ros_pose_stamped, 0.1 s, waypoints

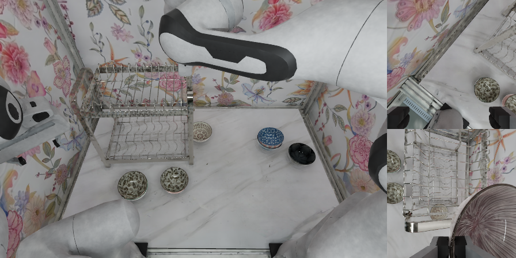R 452 84 520, 34 4 -94, 94 6 34, 5. L 201 470 386, 0 0 -100, 64 -77 0, 78. Camera -129 54 880, 64 0 -77, 0 -100 0
right_pose: {position: {x: 0.4523, y: 0.0842, z: 0.5198}, orientation: {x: 0.672, y: 0.720, z: 0.130, w: 0.113}}
right_gripper: {position: 0.0050}
left_pose: {position: {x: 0.2007, y: 0.4695, z: 0.3859}, orientation: {x: 0.940, y: 0.340, z: 0.001, w: 0.001}}
left_gripper: {position: 0.0780}

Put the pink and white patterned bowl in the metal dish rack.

right_pose: {position: {x: 0.4713, y: 0.1345, z: 0.5003}, orientation: {x: 0.651, y: 0.739, z: 0.134, w: 0.109}}
right_gripper: {position: 0.0000}
left_pose: {position: {x: 0.2009, y: 0.4702, z: 0.3859}, orientation: {x: 0.943, y: 0.334, z: 0.001, w: -0.001}}
